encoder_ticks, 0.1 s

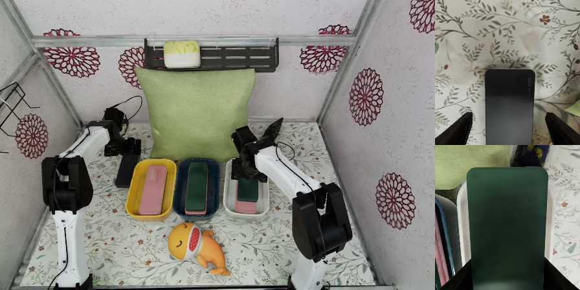R joints 21 102 81 -54 8 27, 375 -186 126, 31 -4 -95, -12 -99 1, 70. L joints -1 136 117 -50 -1 -2, 543 291 52, 33 -1 -94, 1 -100 1, 86. Camera -108 -69 878, 64 -1 -77, -2 -100 0
2285,3208,2975,1435,2136,2350,70,2039,3595,3381,1479,2037,2021,86

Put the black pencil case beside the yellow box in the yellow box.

2285,3208,2975,1435,2136,2350,29,2040,3604,3347,1519,2036,2021,86
